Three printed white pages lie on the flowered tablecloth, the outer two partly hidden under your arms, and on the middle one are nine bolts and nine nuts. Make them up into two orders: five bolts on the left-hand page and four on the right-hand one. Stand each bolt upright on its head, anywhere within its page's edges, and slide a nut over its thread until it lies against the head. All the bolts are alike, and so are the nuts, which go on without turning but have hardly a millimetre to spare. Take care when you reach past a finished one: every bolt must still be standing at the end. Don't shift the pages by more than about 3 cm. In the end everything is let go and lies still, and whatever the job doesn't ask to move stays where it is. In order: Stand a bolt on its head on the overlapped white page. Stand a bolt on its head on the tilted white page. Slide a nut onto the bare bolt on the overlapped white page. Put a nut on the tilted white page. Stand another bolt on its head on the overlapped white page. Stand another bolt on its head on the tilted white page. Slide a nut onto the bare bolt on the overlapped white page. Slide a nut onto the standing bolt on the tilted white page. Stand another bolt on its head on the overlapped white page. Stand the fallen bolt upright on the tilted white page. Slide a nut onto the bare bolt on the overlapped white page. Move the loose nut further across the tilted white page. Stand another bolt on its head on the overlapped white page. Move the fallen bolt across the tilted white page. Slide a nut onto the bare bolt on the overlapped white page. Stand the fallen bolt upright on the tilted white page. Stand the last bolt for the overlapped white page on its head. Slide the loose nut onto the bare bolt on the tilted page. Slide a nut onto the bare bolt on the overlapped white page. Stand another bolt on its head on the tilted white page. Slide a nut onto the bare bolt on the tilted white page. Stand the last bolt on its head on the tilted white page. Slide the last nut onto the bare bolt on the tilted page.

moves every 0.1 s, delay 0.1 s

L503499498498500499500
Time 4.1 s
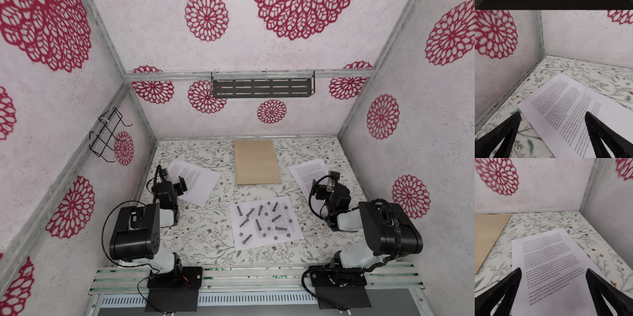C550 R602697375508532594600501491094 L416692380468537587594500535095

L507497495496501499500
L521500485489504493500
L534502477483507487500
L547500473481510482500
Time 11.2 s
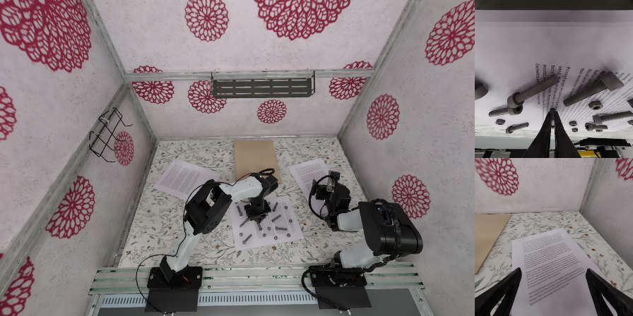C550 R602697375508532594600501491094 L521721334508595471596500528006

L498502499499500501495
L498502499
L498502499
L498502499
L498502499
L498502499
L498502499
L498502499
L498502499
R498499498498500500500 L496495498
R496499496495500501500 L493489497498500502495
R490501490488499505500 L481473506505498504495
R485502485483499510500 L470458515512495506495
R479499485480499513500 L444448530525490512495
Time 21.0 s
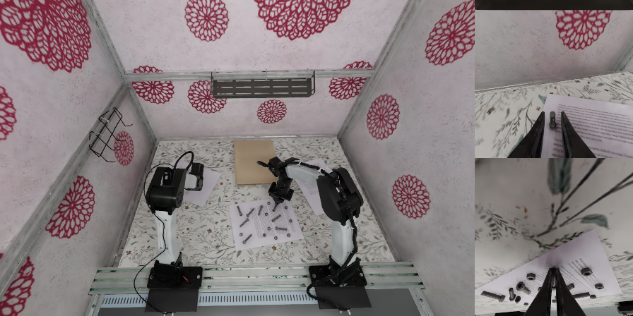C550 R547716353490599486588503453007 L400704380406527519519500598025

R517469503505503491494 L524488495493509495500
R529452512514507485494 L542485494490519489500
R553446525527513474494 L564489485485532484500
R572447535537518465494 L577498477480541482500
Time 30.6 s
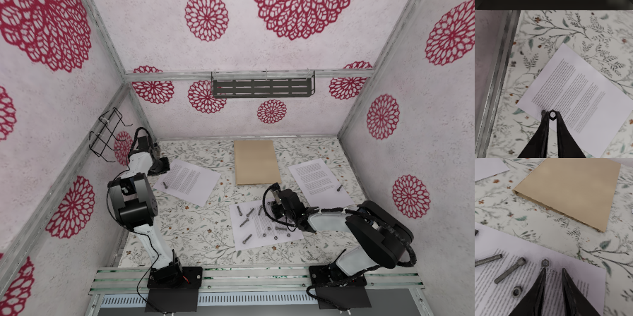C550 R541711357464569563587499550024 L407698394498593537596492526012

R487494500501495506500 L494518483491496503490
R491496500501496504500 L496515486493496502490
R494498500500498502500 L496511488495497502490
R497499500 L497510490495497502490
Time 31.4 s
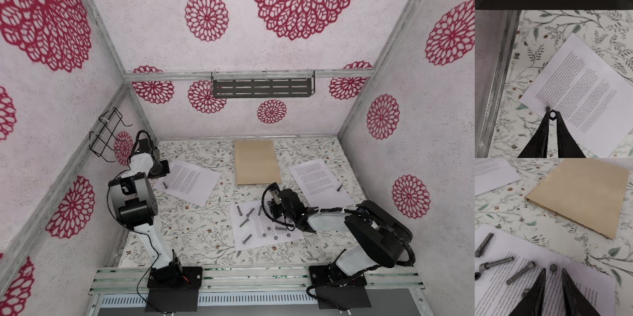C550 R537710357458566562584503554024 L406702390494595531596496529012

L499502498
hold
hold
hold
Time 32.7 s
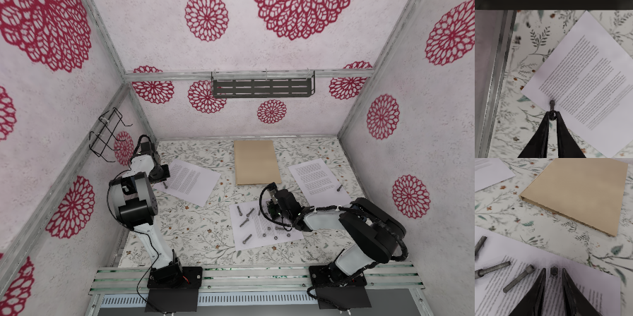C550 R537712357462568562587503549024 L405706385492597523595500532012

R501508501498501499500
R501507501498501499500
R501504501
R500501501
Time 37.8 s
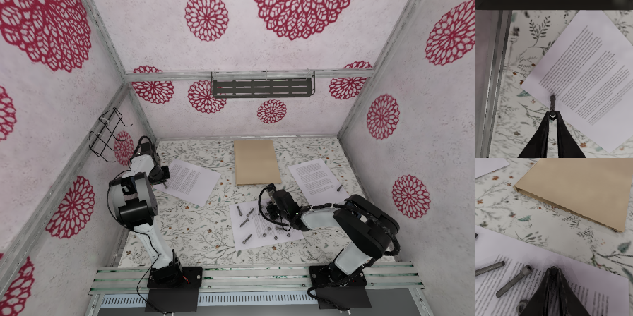C550 R537715357464571560587503549012 L406706382493598519595501531012

L500501498
hold
hold
hold
L501502499
L501503498499500499490
L500503498
L500502498
L501502499
L501502499
L501502500
L501502500
L501502500
L501502500
L501502500
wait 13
R502497498499500499490 L498499504510500503490
R504494496498500498490 L497497509519500506490
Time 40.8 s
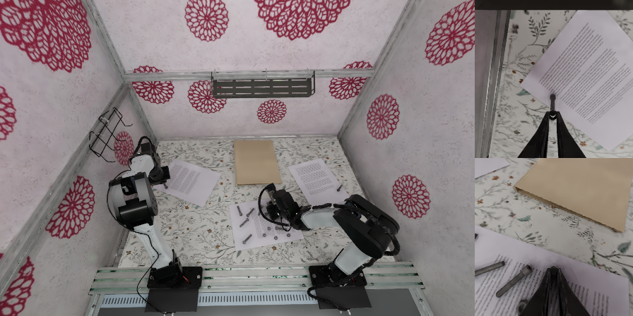C550 R537715357464571560587503549012 L406707382493598519595501531012

R513482494495502495490 L497493509527500509490
R522471492492504493490 L496493510530500510490
R536458500490509494490 L496492511532500510490
R550456506488514493490 L496492512533500511490
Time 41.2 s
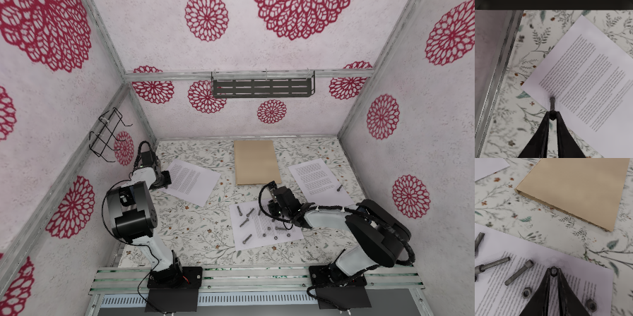C550 R539708357467574559588502547012 L406706381486591539595501531012

R565467511486516494490 L496495510530500510490
R570477512484515495490 L497498507526500509490
R575489513483514497490 L497502505517500506490
R574493515484513499490 L498505503509500503490
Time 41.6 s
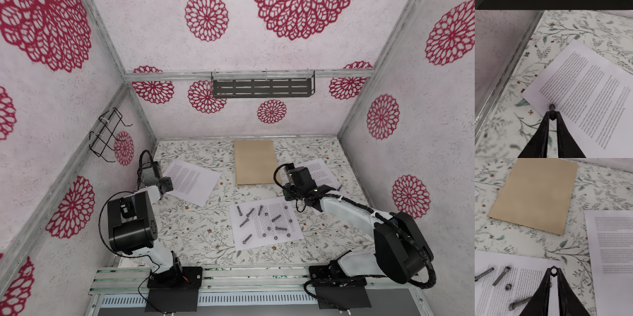C550 R559693366482578559596502526012 L406706382479576562595501531012

R572498516485513501490 L498508505505500502490
R570504517484513502490 L498512506503500501490
R570508516484513503490 L497515506
R570508517485514505490 L498514505503500501490
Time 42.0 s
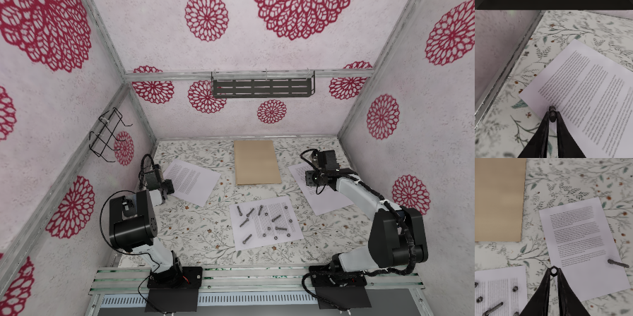C550 R587690375495585553600504503012 L406709382478574564595501531012

R570509516487514506490 L498511505503500501490
R570510516488515507490 L497507506504500501490
R561513510490513507490 L497500508505500502490
R551516506492511507490 L497499506504500502490
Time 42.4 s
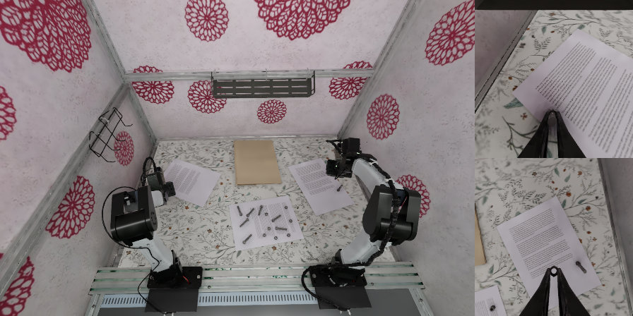C550 R613691384503589545598507480012 L406714382479575563595501531012

R529517495494505506490 L497499504503500501517
R513516491495501505490 L498499504503500501517
R502516486494499503490 L498499504503500501514
R499519484492499502490 L498498504503500501500
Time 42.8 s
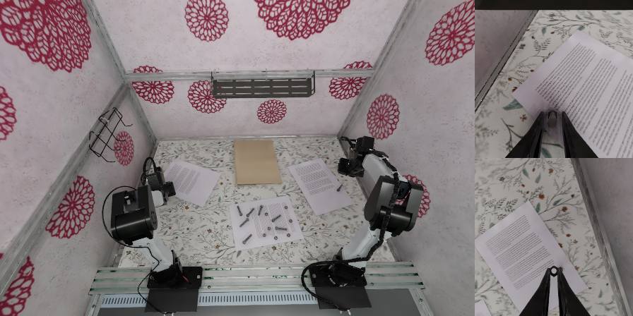C550 R626694384505591541595508470012 L406714382478574563595501531027

R499522482490499501490 L500494498
R500524479489500501490 L501491493501500501500
R499523480490500501490 L507481475499499500500
R499519482491499502490 L512468462498499499500
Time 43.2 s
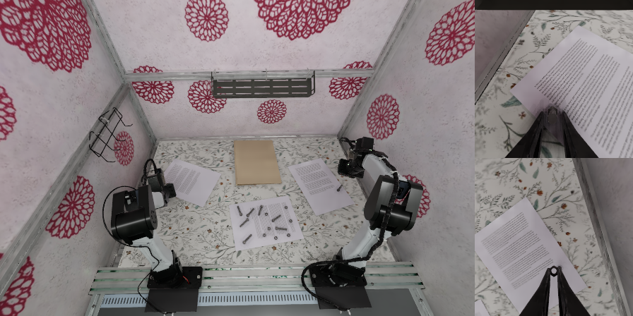C550 R626695383505592538595507470012 L406716380479575563595501531027

R498516485493499502490 L532465454492501491500
R498514487494499502490 L550474454485502482500
R498514488494499502490 L569489458477502475500
R498514488494499502490 L584496462473502472500
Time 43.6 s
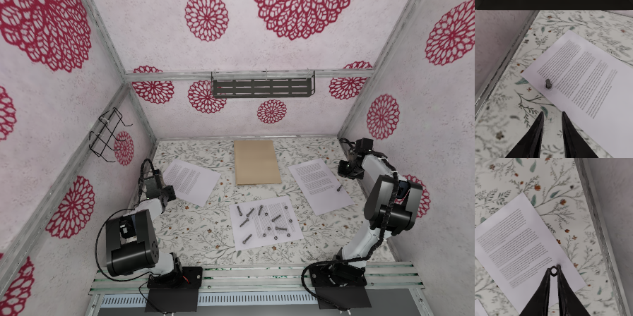C550 R626696382506593537595506469012 L415704370484578560595496531027

R498512489495499502490 L588495467471500474500
R498508492496499502490 L587494468470498477500
R499504496 L585495469468496482500
L583500468465495486500
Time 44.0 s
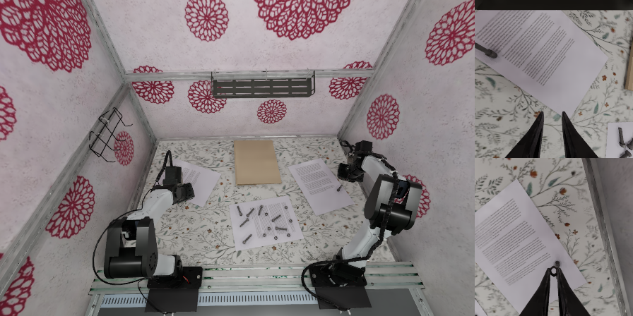C550 R626700379504595532595506470012 L444702364508591541594480526027

L582505465463494491500
L580504464462493495500
R499498501 L578507465464494500500
R499498501 L576510467465494504500
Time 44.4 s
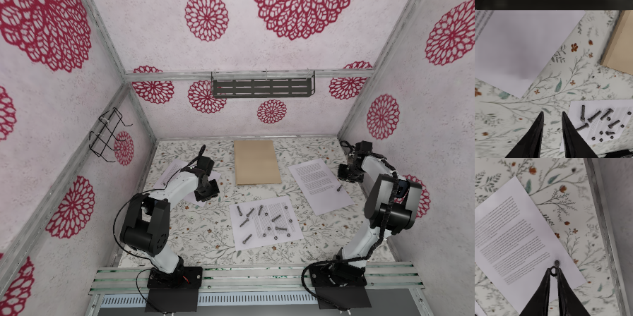C550 R626700379504595531595506470012 L474705360518598512593479530027

R500498502 L563517471470495507500
R500498502 L551521476474496509500
R500498502 L527518479481497508500
R500498502 L511513483487498507500
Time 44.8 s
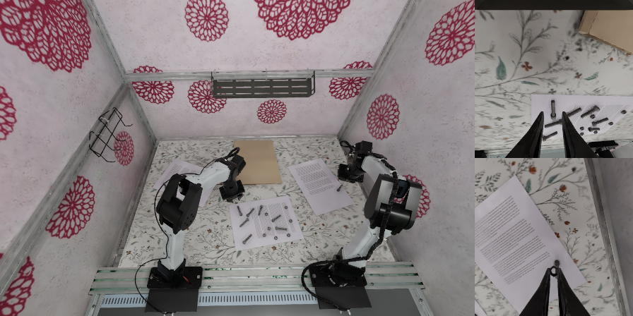C550 R626700379504595531595506470012 L498713357516598489594489532027

R500498502 L499503483491498505500
R500498502 L496498485493498504500
R500498502 L496496487494498504500
R500498502 L496496486494499504500
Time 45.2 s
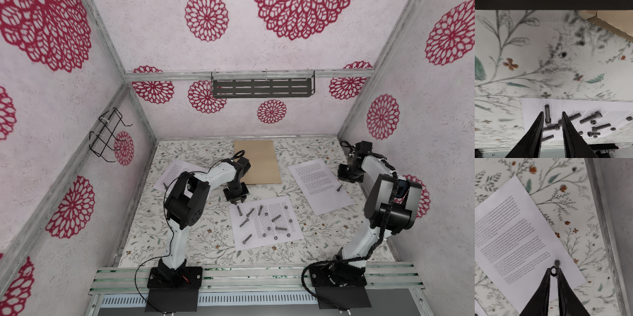C550 R626700379504595531595506470012 L500716356514598485594492533027

R500498502 L496496487494499504500
L496496487494499504500
L496497487494499503500
L496499488495499503500
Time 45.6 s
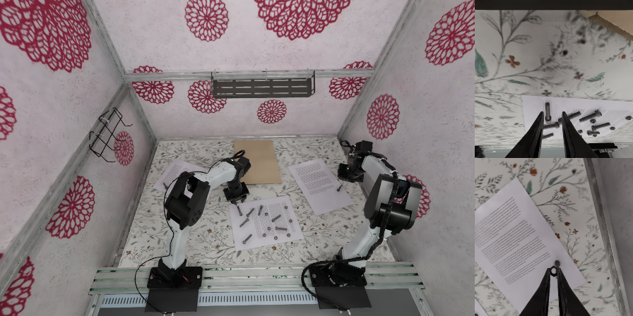C550 R626700379504595532595506470012 L499715355513598484594493534028

L496500491496500502500
L498500495
L499500498
hold
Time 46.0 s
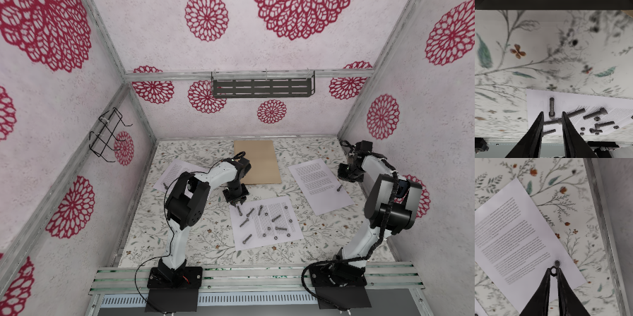C550 R626700379504595532595506470012 L498715353511597480594496535028

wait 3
R501503496498501499490 L500505500500501501500
R501506491496501498490 L500510500499501502500
R501508489495501498490 L500514500498501502500
R501510486494501498490 L500515501498501502500
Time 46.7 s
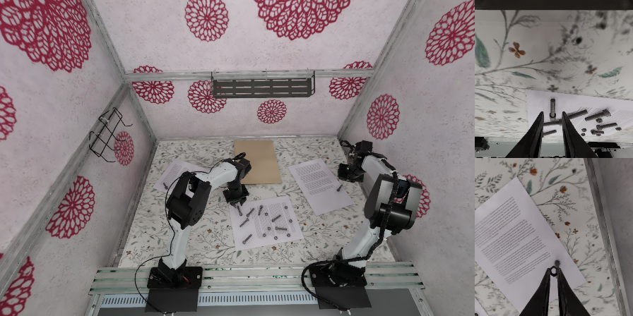C550 R626700379504595531595506470012 L498717352510597478594498535028

R501510487495501498490 L500511502
R500511487495501499490 L501508503500501501500
R500510488495501499490 L502504503
R500509489496501499490 L502502503
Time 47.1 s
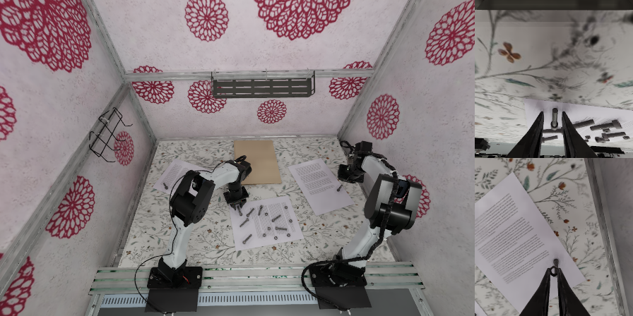C550 R626700378505595530595505469012 L498720351508597475594501535028

R500509490496501499490 L501501502
R500508490496501499490 L501501502
R499508490496501499490 L501501502
R500508490496501499490 L501501502
R500507492497501500490 L501500502
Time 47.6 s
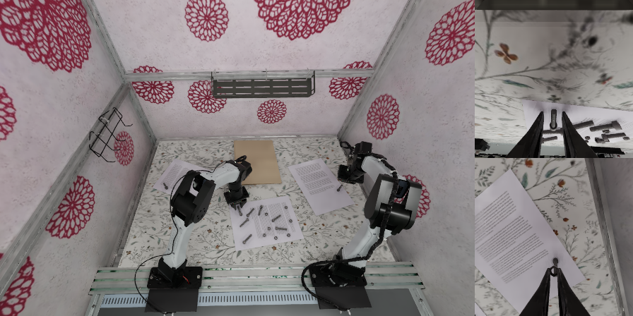C550 R626701377505596528595504469012 L498721351508597475594501535028

R500504495 L500500502
R500501498 L500500502
L501500502
hold
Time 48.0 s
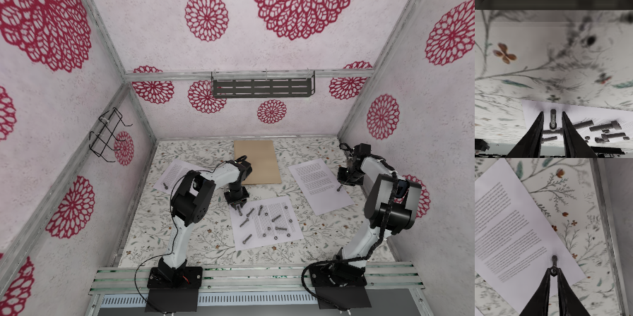C550 R626703375505596526595503469012 L498721351508597475594501534028

hold
R499500497499500500490 L500500501500500500473
R498501495498500500490 L500500501500500500473
R498501493497500500490 L500500500500500500490
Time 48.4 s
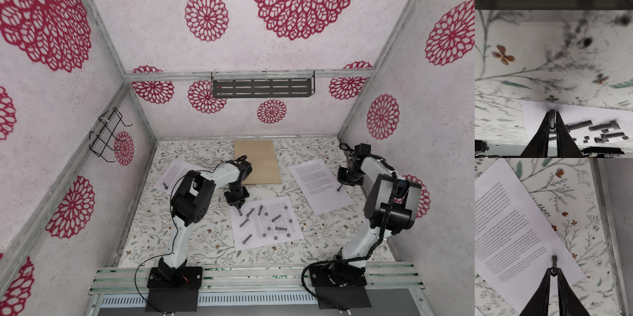C550 R626703375505597526595503468012 L499721352508597476594500534009

R498501493497500501490 L499500500500500500495
R499500495 L499500499500500500495
R500499497 L499500500500500500495
hold
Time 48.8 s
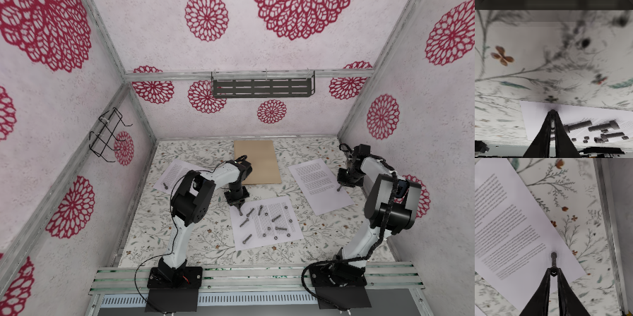C550 R626703373505597523595503468012 L499721352508597476594500534007

hold
hold
hold
R499498501
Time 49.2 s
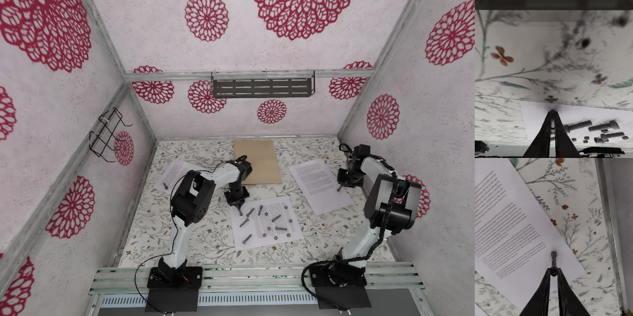C550 R626703372505597522595503468012 L499721352508597476594500534007

R499498501
R500498501
R500498501
R500498501
R500498502
R500498501
R500498501
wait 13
R502497505509500497490 L498494497499500501495
R503495508517500494490 L497488496498500501495
R503496508525500492490 L487473502504498506495
R503497509529500490490 L477458508509496510495
R505498513531500489490 L456447522524491519495
